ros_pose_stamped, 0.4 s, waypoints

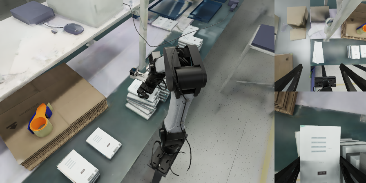R 256 -521 121, 40 -3 -92, 10 -99 8, 93. L 275 357 422, 50 -2 -87, -2 -100 1, 94. Camera -44 -4 834, 35 -53 -77, -82 -57 1
right_pose: {position: {x: 0.2563, y: -0.5208, z: 0.1212}, orientation: {x: 0.977, y: 0.056, z: 0.203, w: 0.029}}
right_gripper: {position: 0.0935}
left_pose: {position: {x: 0.2753, y: 0.3569, z: 0.4225}, orientation: {x: 0.966, y: -0.008, z: 0.258, w: 0.006}}
left_gripper: {position: 0.0945}

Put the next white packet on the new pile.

right_pose: {position: {x: 0.2522, y: -0.5150, z: 0.1185}, orientation: {x: 0.979, y: 0.054, z: 0.195, w: 0.018}}
right_gripper: {position: 0.0946}
left_pose: {position: {x: 0.2752, y: 0.3569, z: 0.4226}, orientation: {x: 0.966, y: -0.008, z: 0.258, w: 0.006}}
left_gripper: {position: 0.0946}
